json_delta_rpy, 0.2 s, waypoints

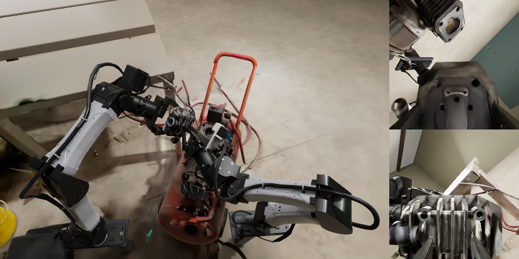R 244 -49 779, 90 39 18, 38 -54 -75, 40. L 283 -10 778, -4 -81 -58, 63 -47 62, 80. Camera -150 -43 1363, 56 -4 -83, -6 -100 0

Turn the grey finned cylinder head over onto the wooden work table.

{"right": {"grip": 0.00}, "left": {"position": {"x": -4.7, "y": -4.5, "z": 0.3}, "rotation": {"roll": 0.0, "pitch": 0.1, "yaw": -0.8}, "grip": 0.83}}
